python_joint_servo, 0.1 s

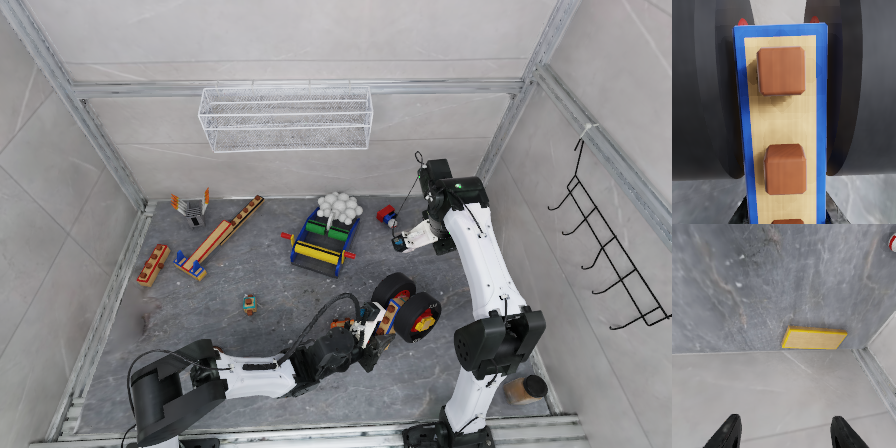R joints 6 108 120 -87 21 -96, 392 -323 249, 26 -33 -91, 96 20 20, 52. L joints -67 110 55 36 -5 -18, 219 -176 121, 44 -84 -32, -80 -53 28, 31. Camera -67 -30 912, 61 -4 -79, -5 -100 2
right.servo_j([0.106, 1.882, 2.088, -1.521, 0.360, -1.683])
right.gripper.move(0.052)
left.servo_j([-1.176, 1.915, 0.957, 0.621, -0.083, -0.317])
left.gripper.move(0.031)

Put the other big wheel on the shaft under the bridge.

right.servo_j([0.106, 1.882, 2.088, -1.522, 0.360, -1.683])
right.gripper.move(0.053)
left.servo_j([-1.167, 1.961, 1.092, 0.485, 0.048, -0.116])
left.gripper.move(0.000)
